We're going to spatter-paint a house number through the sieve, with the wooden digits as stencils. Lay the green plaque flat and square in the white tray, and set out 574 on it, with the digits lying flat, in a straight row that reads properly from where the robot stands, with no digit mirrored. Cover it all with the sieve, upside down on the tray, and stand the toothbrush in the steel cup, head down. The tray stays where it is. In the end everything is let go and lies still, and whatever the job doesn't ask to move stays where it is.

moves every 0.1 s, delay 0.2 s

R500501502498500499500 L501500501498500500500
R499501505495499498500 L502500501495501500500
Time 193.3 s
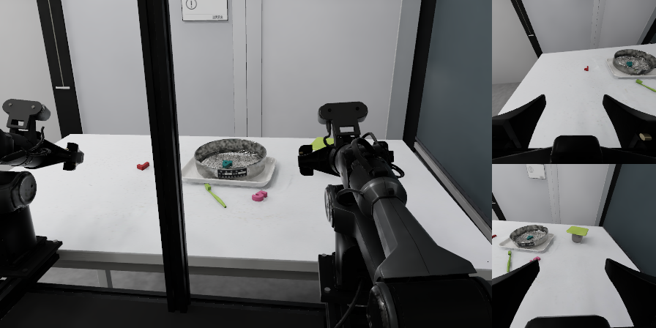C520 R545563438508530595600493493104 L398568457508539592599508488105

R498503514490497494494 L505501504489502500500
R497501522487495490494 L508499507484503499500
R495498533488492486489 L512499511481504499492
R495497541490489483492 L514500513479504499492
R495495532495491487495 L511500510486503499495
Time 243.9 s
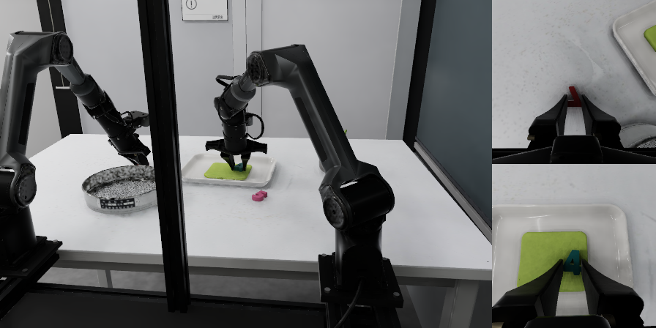C520 R494599515508590542598500482027 L424602528532587538578499437025

R500500500500500500511
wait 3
R500493499
R500486497
R502476487500504500500
R504467477500508501500
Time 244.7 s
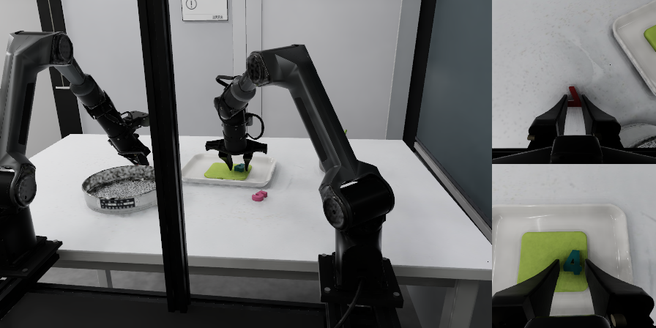C520 R494599514508590542598500482039 L424602528532587538578499437025

R504473479500507501500
R508483473499510501500
R512491466499514501500
R514495462498515502500
R515498461499516501500
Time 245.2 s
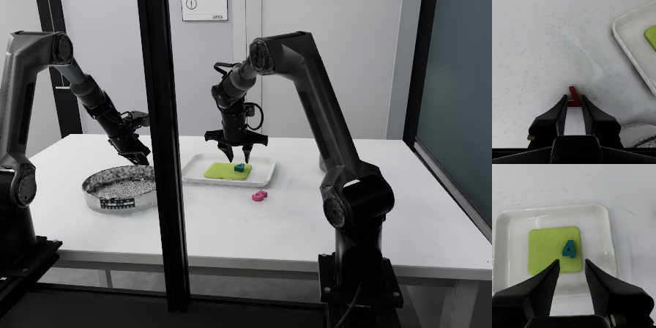C520 R495591507511590542596501473039 L424602528532587538578500437024

R516500460499516501500
R516502459500517500500
R512501472500512500500
R511502476500510500500
R511503477500508499500
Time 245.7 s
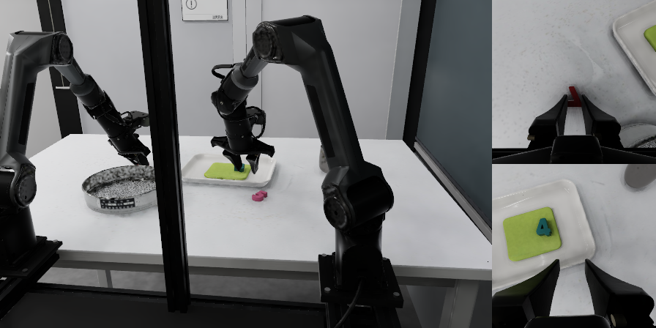C520 R501592491518591537589502454039 L424602528532587538578500437024

R512504476500509499500
R510504479500508499500
R509502483500507499500
R507501486500505499500
R506499491500503499500
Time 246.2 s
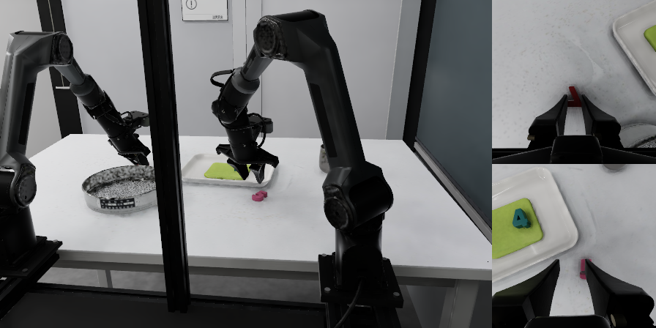C520 R504594483523591535583501444039 L424602528532587538578500437024

R505498492500503499500
R506499492500503499500
R506499491500503499500
R507500490500503499500
R506500491500503499500
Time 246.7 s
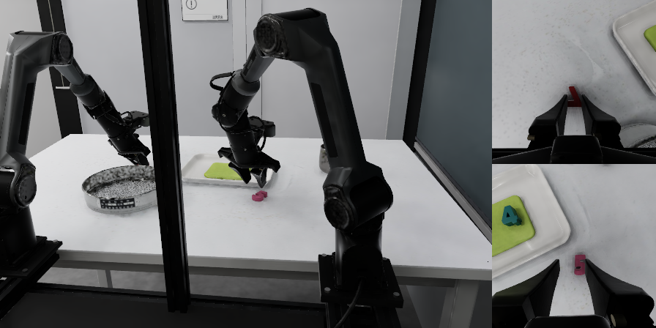C520 R506596479524591534580500440039 L424602528532587538578500437024

R505499493
R503498496
R502497498
R502497498
R502497498
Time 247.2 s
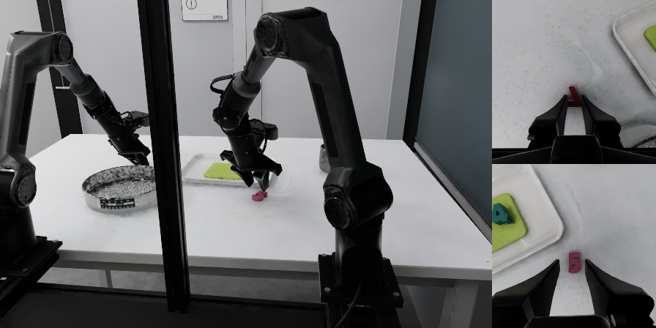C520 R507596477526591533579500439039 L424602528532587538578500437024

R502497498
R502497499
R502498499
R502499499
R502500499
hold
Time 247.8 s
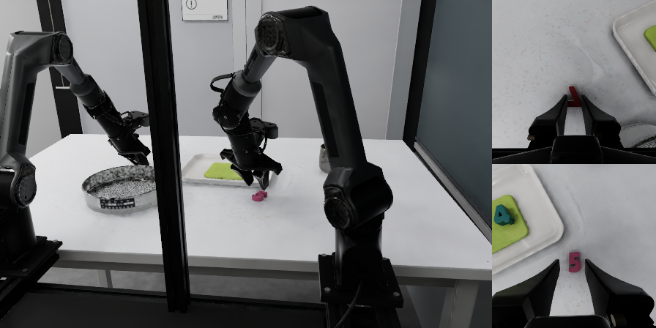C520 R507595477526591533579500438039 L424602528532587538578500437024

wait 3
R500503500
R501507499500501500500
R501515499
R500523499500502500500
R499524499
R498521499
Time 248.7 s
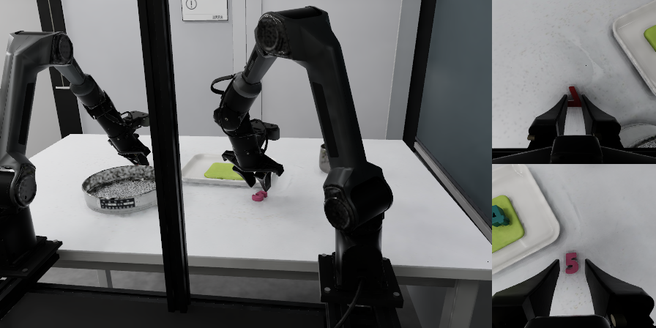C520 R508598476528590533578499437039 L424602528532587538578500437024

R498514499
R498509500
R498506500
R498505500
R498506500499500501461
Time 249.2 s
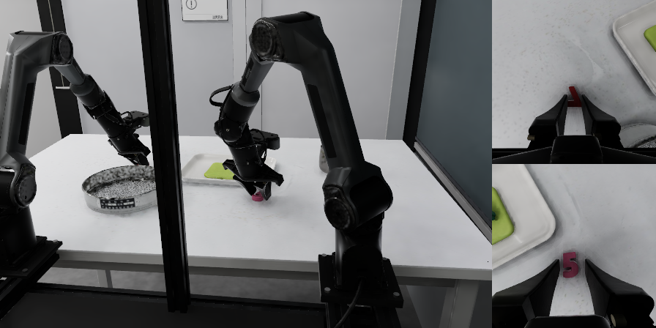C520 R508602476528590533577500436039 L424602528532587538578500437024

R498506500499500501461
R498504500499500501475
R498504500499500500478
R499504500499500500478
R499503500499501500478
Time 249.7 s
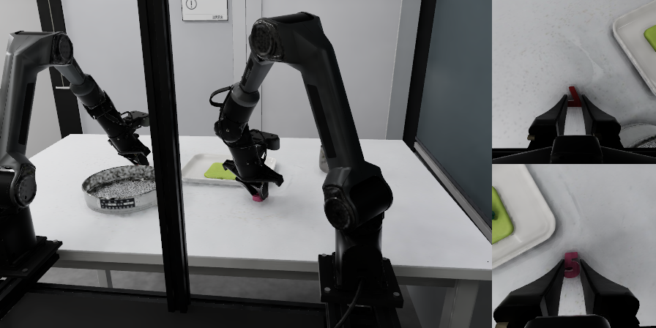C520 R508602476528590533577500437022 L424602528532587538578500437024

R499499500
R499494499
R495483506500499501490
R491473513501497501490
R486468523503495500490
R484465530504494500490
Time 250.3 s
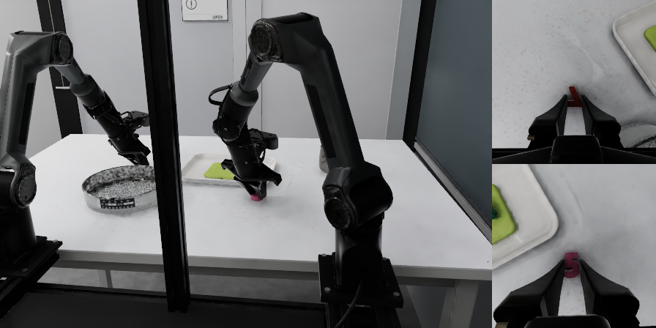C520 R506601477526591532578500438022 L424602528532587538578500437024

R483467532504494500490
R482472533502493499490
R482476533501493499490
R482477534501492499490
R489482523501495499490
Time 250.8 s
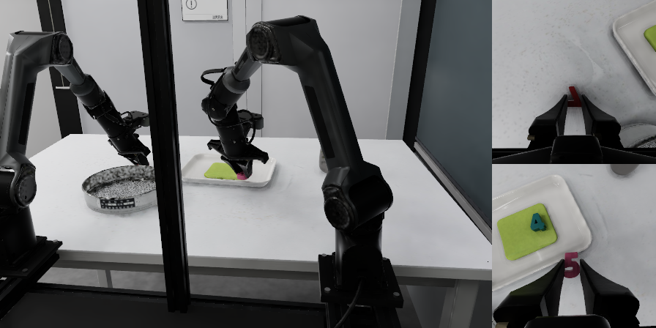C520 R496591490522590538584503446022 L424602528532587538578500437024

R488485524501494499490
R486487528500493499490
R481487534500491498490
R488488524500493499490
R487491524500493499490
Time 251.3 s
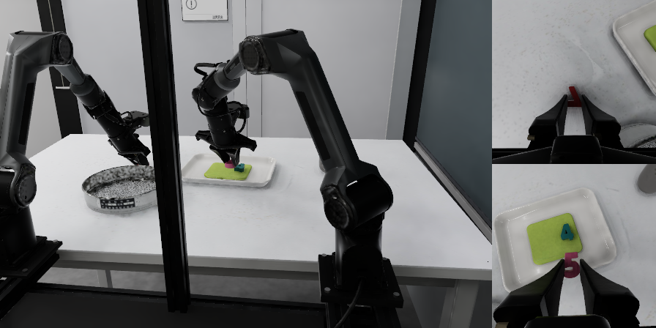C520 R488589503518590541590502456022 L424602528532587538578500437024

R486494526499492499490
R484495529499491499490
R488494523500492499490
R492496518500494499490
R494498515500495499490
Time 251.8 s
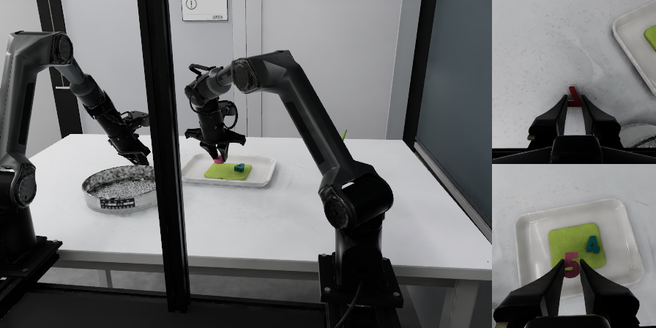C520 R481591513514590541594500467022 L424602528532587538578500437024

R495498513500496500490
R496497511501496500490
R498495509
R498493509501498500490
R499490507
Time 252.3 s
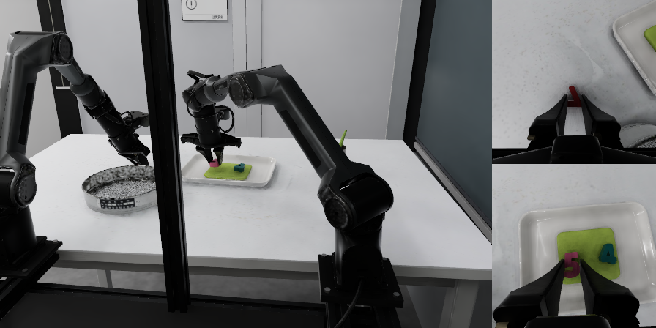C520 R478595517512591540596499473022 L424602528532587538578500437024

R500491505
R502493504
R502495504501500501490
R502493504
R501490504
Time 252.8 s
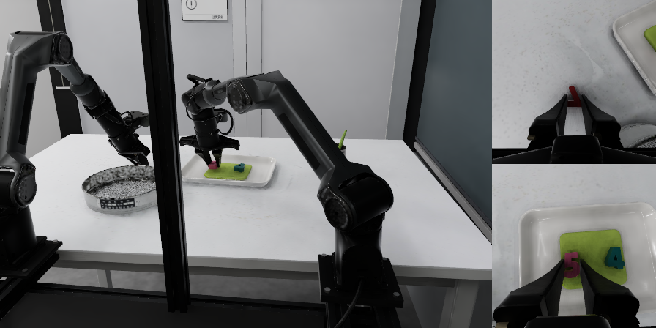C520 R477598518512591540597498475022 L424602528532587538578500437024

R501488504
R501487504
R501487504
R501487504
R501488503
R500489503
R499490502
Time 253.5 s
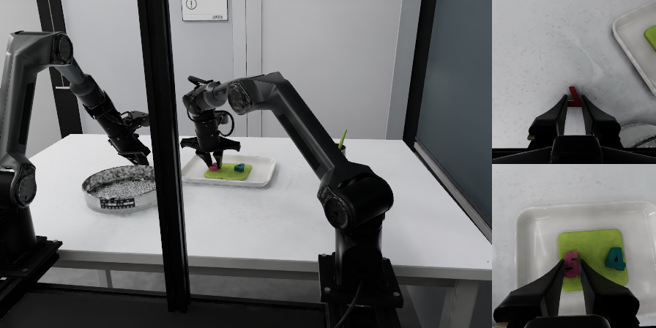C520 R478598518512591539597498475022 L424602528532587538578500437024

R499494501
R499497500
hold
hold
hold
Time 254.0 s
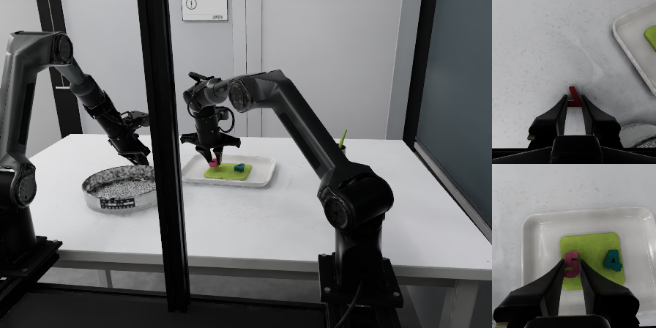C520 R477596519511591541597500475022 L424602528532587538578500437024

R500501499500499499490 L500497500
L500493500
R500504499500497499490 L500484500501499500490
R500506499500496499490 L500475500502497501490
R500509499501496499490 L502466499506494501490
R500510499 L504459500511490502490
R500509499 L507456501515488500490
R501507500 L509455503518487499490
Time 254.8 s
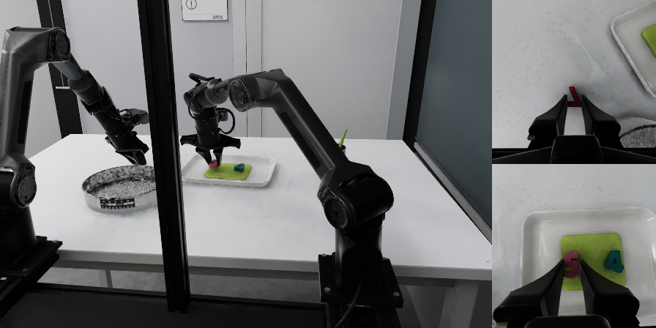C520 R477597519510590542598500478022 L423599525529588538580500440024

R501505500 L510455504519488496490
R501504499 L511454504520488494490
R501505499 L512453503521489493490
R501504499 L513452501521489491490
R501503499500500500514 L513452500521490490490
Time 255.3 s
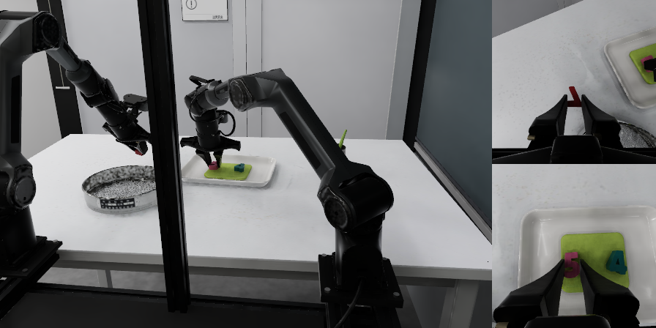C520 R477598519509590542598500479022 L426586522522578558589509455024

R500503499500500500514 L512452500520490489490
R499495498499500500512 L512451499520491488490
R499485498 L511451498520492487490
R501472492498502503500 L512451496520493486490
R503462487496503507500 L512451495520494486490
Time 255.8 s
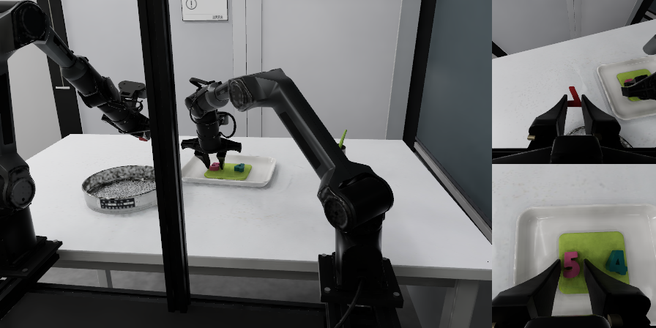C520 R478599519510590542598499479035 L430576519522564574594507466024

R506461482493506512500 L513451494520495485490
R511467480490509516500 L513452494520497484490
R514474478488510518507 L514453493519498483490
R513477476487510520507 L516454492518500482490
R510477476487510521506 L517455491516502481490
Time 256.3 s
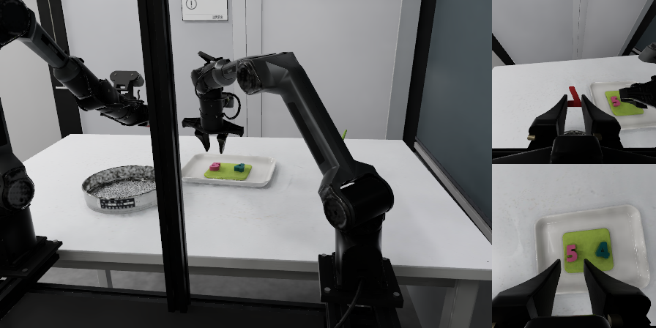C520 R479585514500593537595511472036 L434564515525545586597497474024

R506476476488509521500 L518455490515504481490
R503475477488508522500 L519456490514506480490
R501475477489508522500 L520458489513507480490
R499474478489508523506 L521459488512508480490
R498473478490507523506 L521460486511510480490
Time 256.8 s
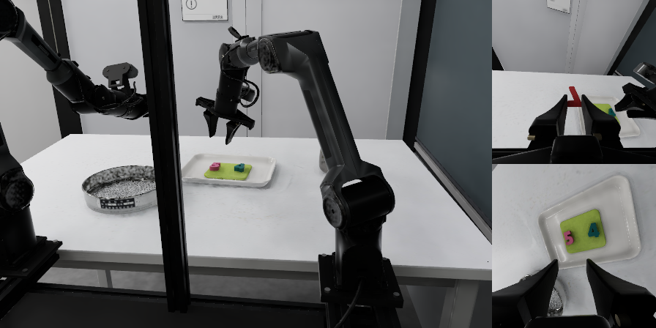C520 R482574506479595524584531456043 L439555510534527590593480470024

R495473480490506524506 L521461486509511480490
R494472481491506524500 L522463485508512480490
R492472482491506525500 L521464484507512481490
R491471483492505525500 L520464483506512481490
R489470484493505525505 L519465483505513482490
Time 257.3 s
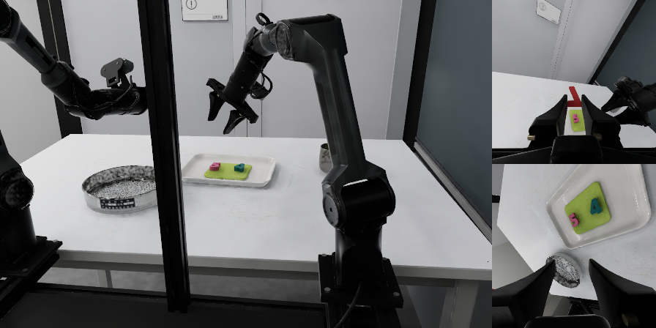C520 R482563498450585517564549440051 L448547504551512585581460457024

R488469485493504525505 L519465483504514482490
R487468487493504526500 L518467482503514483490
R487467488494504526500 L518467481502515483490
R487467489494504526500 L517468480501515484490
R487466490495504527500 L516469479500516484490
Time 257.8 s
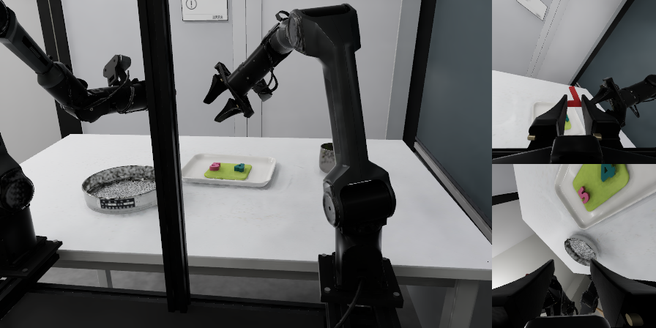C520 R478553494429569516542559432056 L454542498564503577565446447024

R488467492495504526500 L515470479500516486490
R489469493496504524500 L514470481500514487490
R492473495497503519500 L511472484501512489490
R494476496498502516500 L509473487502510491490
R496479497499502514500 L507474489503509492490
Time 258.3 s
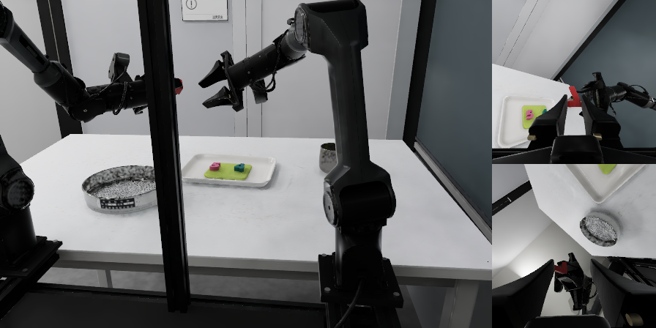C520 R474543491413545518517563424056 L460538491577497564546433442024

R497482497499501513500 L507474490503508492490
R497483497499501512500 L506473491504507492490
R497483498500501511500 L506473491504507493490
R498483498500501511500 L505474491504507493490
R498483498500501511500 L505475491503507493490
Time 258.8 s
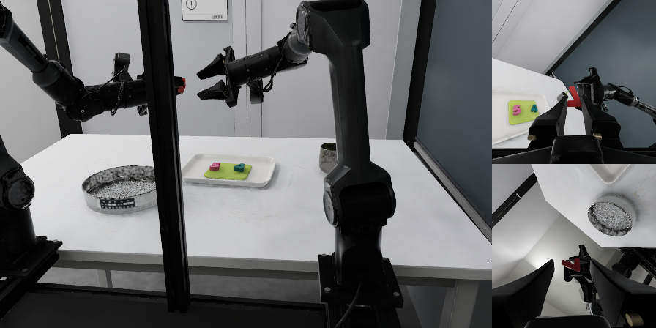C520 R472537490408532521504563422056 L462536487582495556536427442024

R499486498500501509500 L504476493504505494490
R500489499500500506500 L503476496505503495490
R500491499501500504500 L502477497506502496490
R500492499501499503500 L502477498506502496490
R500492499501499503500 L502478498506502496490
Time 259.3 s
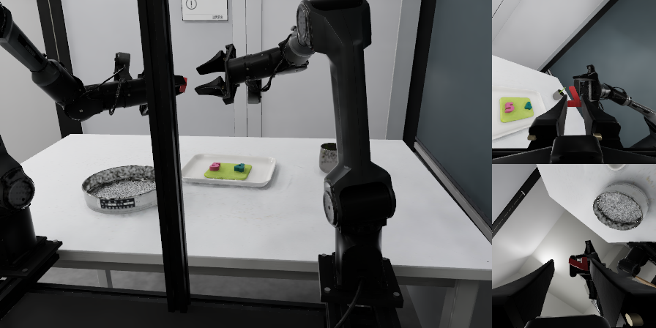C520 R471535490406526523498562422056 L463535486585495553532425442024

R500493499501499503500 L502478498506501496490
R500494499501499503500 L501482498505501496490
R500495500 L500489499503501497490
R500498500 L500494500
L500497501
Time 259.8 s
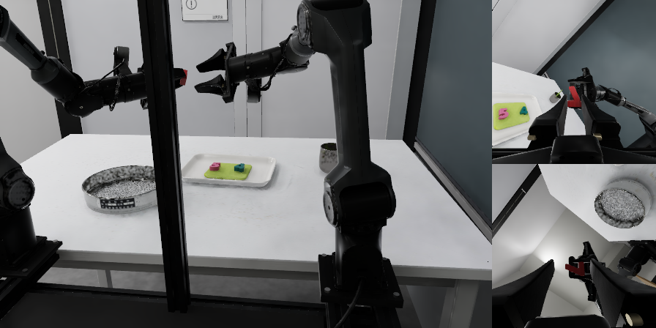C520 R471533489405523522497563422056 L464530485585489551528427438024

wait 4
R497499499
R494497498501500500500
R489496496
R485495495502499500500
R485495496
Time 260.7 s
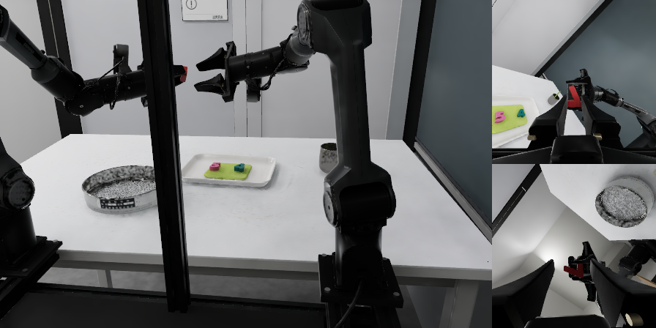C520 R471533489405523522497563422056 L464529485585488551527427437024

R487495497
R489495498
R492495499
R492495500
R491495500
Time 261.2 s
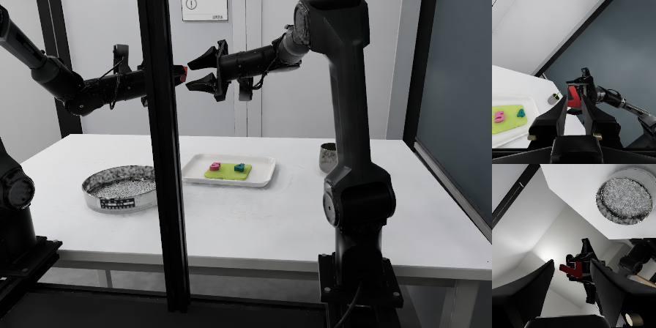C520 R466532487405522520499564423056 L464529485585488551527427437024

R491495499
R493496499
R496497500
R497497501
R497497501
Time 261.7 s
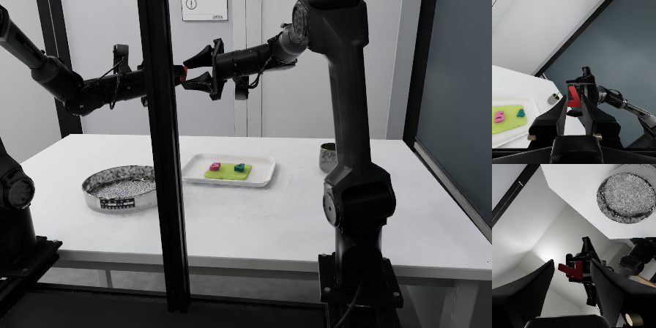C520 R464531487405523521499564423056 L464529485585488551527427437024

R498498500500500500460
R499499500500500500460
R499500500500500500460
R499500499500499500464
R499500499500499500464
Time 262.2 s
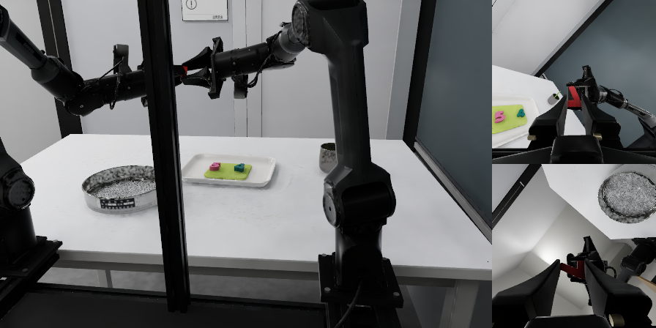C520 R464530487405522521498564423036 L464529485585488551527427437024

R499500499500500500464
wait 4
L500501500500500501521
L500501500500500501521
L500501500500500500517
R502501501
R503501502
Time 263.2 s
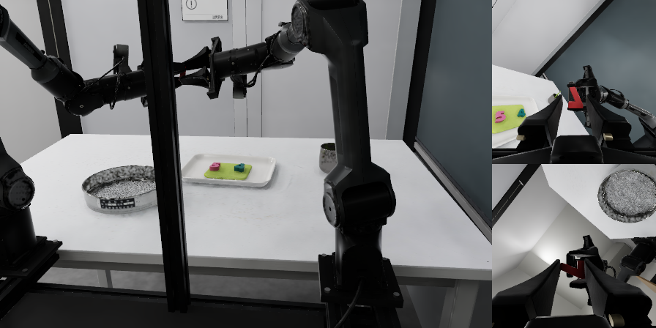C520 R463530487405522521498564423036 L464530485585489551528427437043

R502501502
R502501502
R508503503501500500490 L495499498
R513505505 L490498498
R518511507505498497490 L482500497499498502500
R519516507508496494490 L478502495499497503500
R514523508512494491490 L478510497498493506500
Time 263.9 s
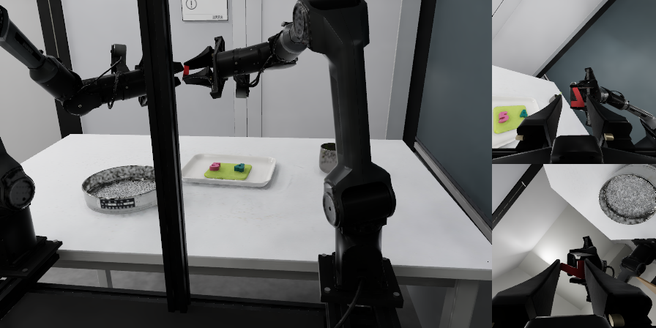C520 R466530488405522522498566425036 L461529486584489553529427438043

R509527509516492488490 L480518501497490509500
R505526509519490487490 L481524503495488511500
R504525509520489486490 L480525505495487512500
R504525509520489486490 L479525506495487512500
R504525509520489487490 L479526505495487512500
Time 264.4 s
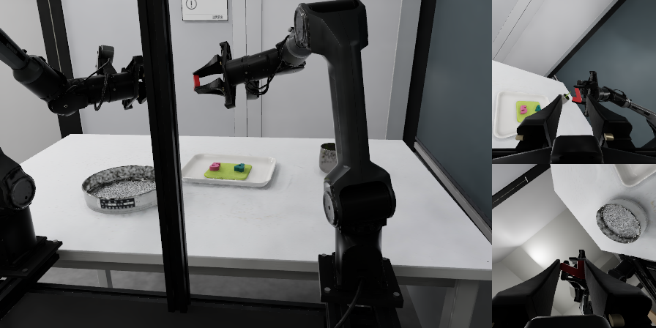C520 R470537492406529520511578438036 L453533487579497562541428444043

R504525510519489487490 L479527503494488513500
R504526510519489487490 L478527502493489513500
R505526510519488487490 L479528500493490513500
R505526511520488487490 L478528499492490513500
R506525511520488487490 L477528498492490513500
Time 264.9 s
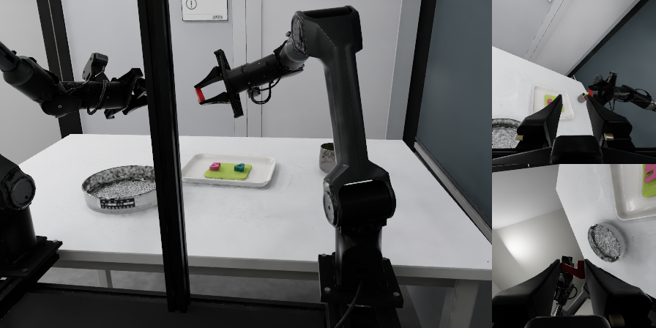C520 R471545495409539516531588463036 L444542489566514574561433458043

R506525511520487487490 L478528496491490513500
R506525511520487487490 L478529495491491512500
R507526512519487487490 L478529494490492512500
R507526512519487488490 L477529493489492512500
R507526512519487488490 L477528492489492512500
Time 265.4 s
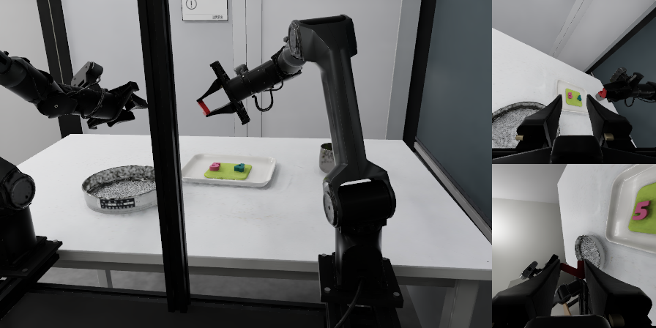C520 R473554499414550513550587497036 L434554489550534580577441477043

R507525512519486488490 L477529491489493513500
R508525512519486488490 L477528490488493513500
R508525512519486488490 L477528490488493512500
R508525512519486488490 L477527490488493512500
R508525513519485488490 L478525490488494512500
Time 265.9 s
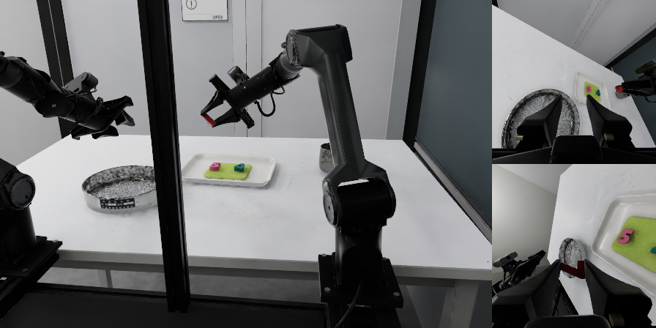C520 R475561503419557511558578524036 L425563488535551579586450494043

R508525513518485488490 L478524489488494512500
R508525512518485488490 L478523490488494512500
R507525511518484488490 L479522491488494512500
R507525511518484488490 L479522491487494512500
R507525511517484488490 L480523490487494512500
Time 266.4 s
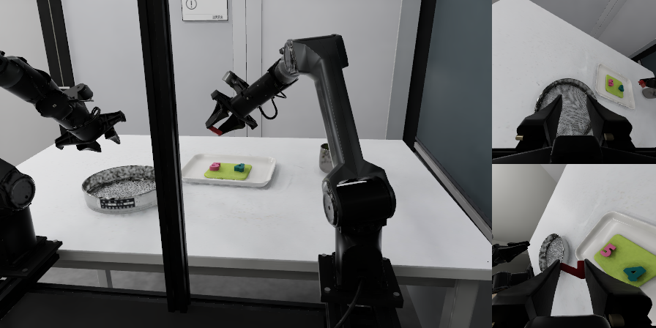C520 R477569507425565511560560553036 L416572484519567572593464510043

R506525511517483488490 L480522490487494512500
R506525511517483488490 L480521490487495511500
R506525511517482489490 L480520490487495512500
R506525510517482489490 L480520490486495512500
R506525510516482489490 L481519490486495511500
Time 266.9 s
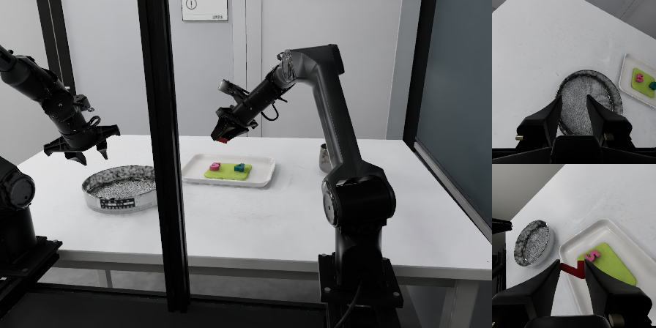C520 R480577511432572511552538577036 L408580480502580561595480523043

R506525510516482488490 L482517490486495511500
R506525511516482488490 L486513491489496509500
R506524511515482489490 L489510492492497507500
R504519508511487492490 L493506495495499504500
R503518505508491494490 L496503497497500503500
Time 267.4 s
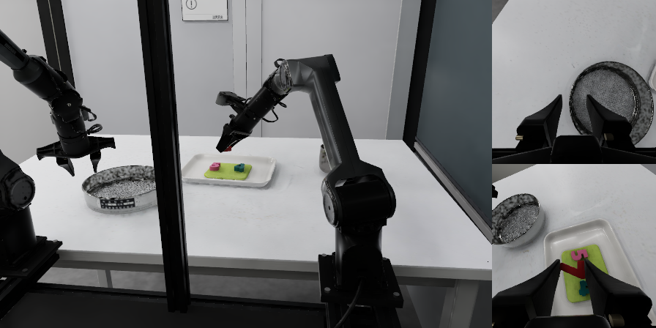C520 R483585515439578511535514593036 L402586477488588546595496531043

R502517504506493495490 L498502498
R501517504505494496490 L498502498
R501517503504495496490 L498502498
R501514502503495496490 L498502498
R500513502502496497490 L498501498
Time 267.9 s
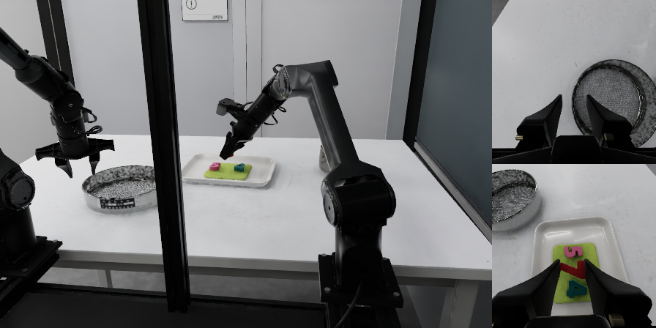C520 R484591517441580512525503597036 L401587477487589545595498532043

R500513501502497497490
R500514501501498498490
R499512500
R500511500
R499509499
